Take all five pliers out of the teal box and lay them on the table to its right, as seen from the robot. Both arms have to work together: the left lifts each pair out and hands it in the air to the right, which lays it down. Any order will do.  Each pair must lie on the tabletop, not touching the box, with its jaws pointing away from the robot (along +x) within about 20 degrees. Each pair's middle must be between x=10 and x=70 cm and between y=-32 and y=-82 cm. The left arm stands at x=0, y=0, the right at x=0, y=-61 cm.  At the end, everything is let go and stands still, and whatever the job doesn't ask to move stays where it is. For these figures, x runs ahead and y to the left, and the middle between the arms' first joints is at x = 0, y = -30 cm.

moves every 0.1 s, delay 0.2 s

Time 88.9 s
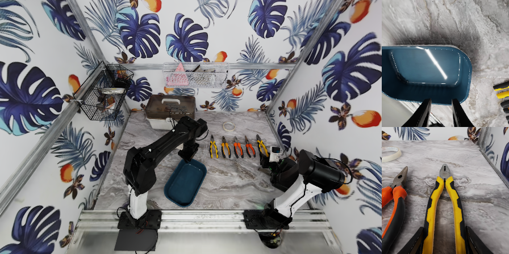C551 R621698355500540592600499500051 L497666330494599489550512586026

R500503499
R500503499499500501515
R500503499499500501515
R500503499499500501513
R500503499
R500503499
R500503499
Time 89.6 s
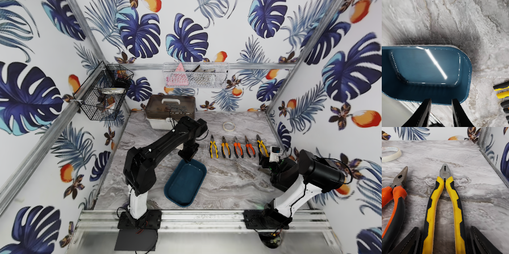C551 R621698355500540592600500500064 L497666330494599489550512586026

R500503499
R500502499
R500495499
R500487498
R499475497
R500464497
R499468497
R499480496
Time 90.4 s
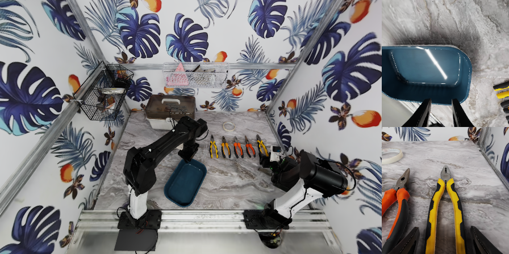C551 R620692355500539592600499501064 L497666330494599489550512586026

R500495496496500502500
R501498498
R503494501
R504490503
R505487505504501497500
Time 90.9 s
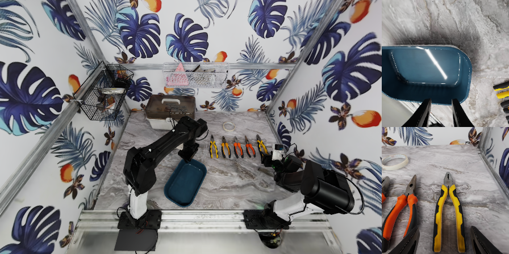C551 R619690353498543590600502501064 L497666330494599489550512586026

R506485506505501497500
R506486506504500497500
R505489505504500497500
R503494502
hold
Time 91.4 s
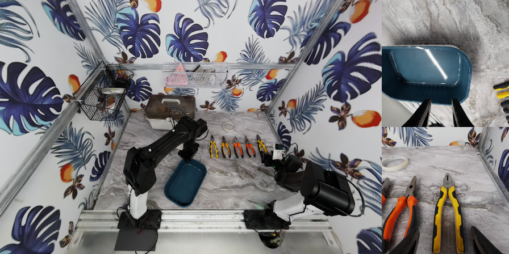C551 R620688354499542591600501501064 L497666330494599489550512586026

hold
hold
hold
R499502499
R499503498
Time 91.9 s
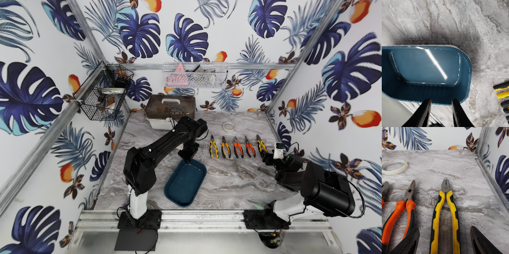C551 R621686355499540592600500501064 L497666330494599489550512586026

R499504498
R499504498
R499504498
R499503499
R499503499
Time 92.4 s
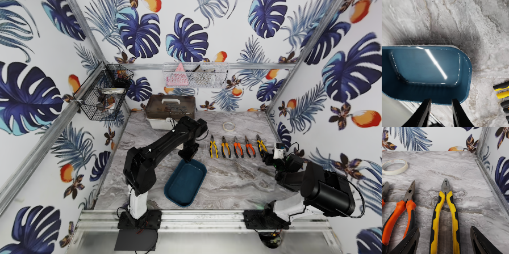C551 R620686355499540592600500501064 L497666330494599489550512586026

R499502500
R500502500
hold
hold
hold
hold
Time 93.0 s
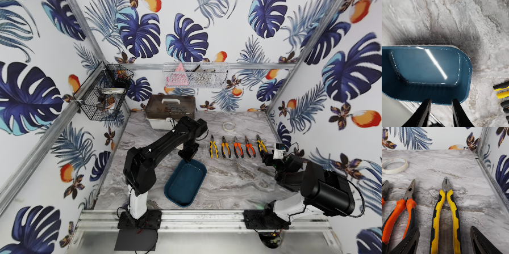C551 R620687354499540591600500501064 L497666330494599489550512586026

hold
hold
hold
hold
hold
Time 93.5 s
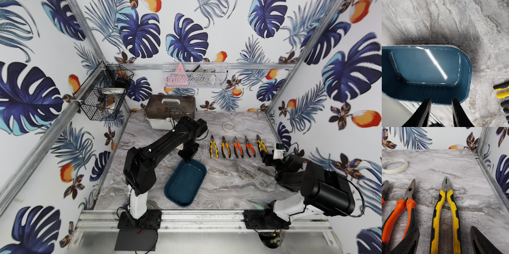C551 R620687354499540591600500501064 L497666330494599489550512586026

hold
hold
hold
hold
hold
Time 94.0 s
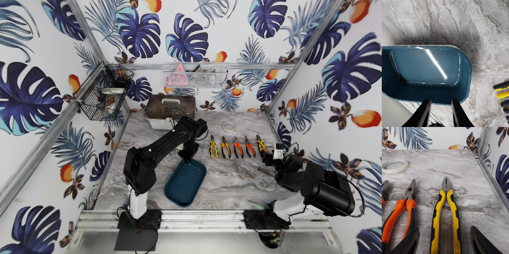C551 R620687354499540591600500501064 L497666330494599489550512586026

done
